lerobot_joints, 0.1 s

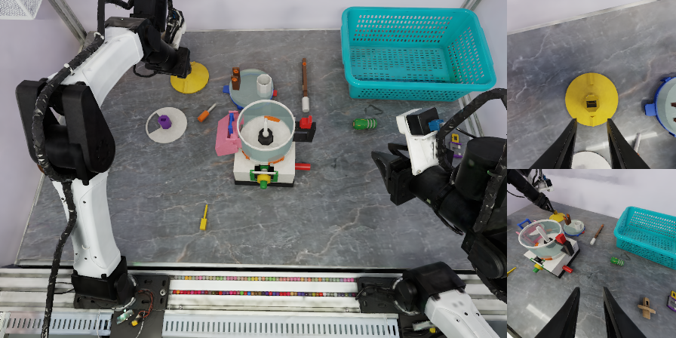R joints 14 35 38 -36 -9 -7, 236 -221 208, 77 36 -53, 42 -91 1, 30. L joints -8 132 113 -43 3 5, 554 220 72, 45 -11 -89, -24 -97 0, 41. Camera 5 -2 693, 38 3 -92, 1 -100 -3
{"right_j1.pos": 14.0, "right_j2.pos": 34.7, "right_j3.pos": 38.0, "right_j4.pos": -36.4, "right_j5.pos": -9.1, "right_j6.pos": -7.4, "right_grip.pos": 32, "left_j1.pos": -7.8, "left_j2.pos": 131.9, "left_j3.pos": 113.0, "left_j4.pos": -43.2, "left_j5.pos": 2.7, "left_j6.pos": 5.1, "left_grip.pos": 43}

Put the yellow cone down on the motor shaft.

{"right_j1.pos": 14.0, "right_j2.pos": 34.7, "right_j3.pos": 38.0, "right_j4.pos": -36.4, "right_j5.pos": -9.1, "right_j6.pos": -7.4, "right_grip.pos": 32, "left_j1.pos": -8.3, "left_j2.pos": 131.2, "left_j3.pos": 113.2, "left_j4.pos": -42.0, "left_j5.pos": 1.7, "left_j6.pos": 2.8, "left_grip.pos": 42}
